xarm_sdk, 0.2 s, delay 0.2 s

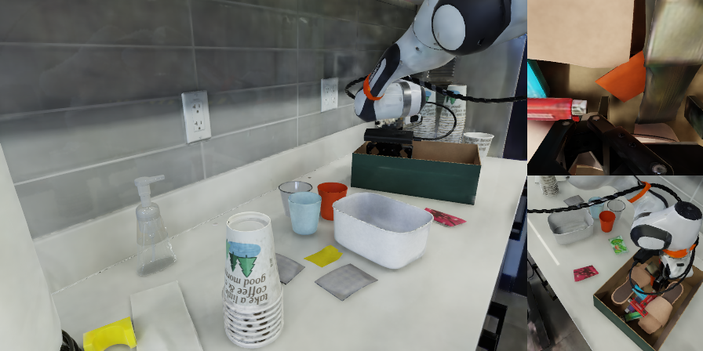R 644 -420 17, 5 -15 -99, 93 37 -1, 69. Camera 84 534 373, 75 -58 -32, -62 -79 -4
arm.set_servo_cartesian([644.0, -420.3, 17.1, -179.7, 9.3, 111.6])
arm.set_gripper_position(696)

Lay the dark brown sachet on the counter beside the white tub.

arm.set_servo_cartesian([649.1, -423.7, 11.3, -180.2, 9.6, 111.1])
arm.set_gripper_position(523)
